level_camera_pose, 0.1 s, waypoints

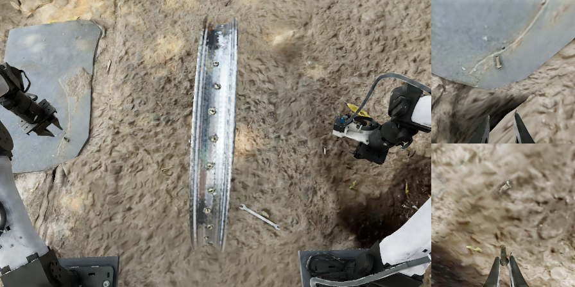R 404 799 254, -11 99 -4, 50 9 86, 9. L -489 877 352, 18 98 -10, 71 -5 71, 25. Camera 870, 1 94 33, 100 -1 0
R601700314489599496550509586009 L378719338518598490571495571025

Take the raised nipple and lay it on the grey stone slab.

R586685311470595502561517578000 L388702336528596495574481565026
